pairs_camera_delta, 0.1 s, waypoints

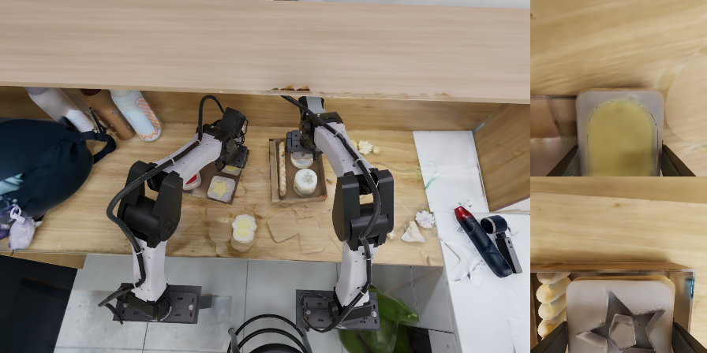R 125 -94 903, -2 11 99, 100 -2 3, 79. L -105 -59 928, 7 13 99, 97 24 -9, 62. Camera 852, 1 -41 -91

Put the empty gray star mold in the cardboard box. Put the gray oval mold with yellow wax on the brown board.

R: position x=+1 y=+13 z=+10 rotation rx=-2.3 ry=+0.0 rz=-0.4 grip=-12 | L: position x=-4 y=+12 z=+4 rotation rx=-1.5 ry=-0.7 rz=+0.4 grip=-12
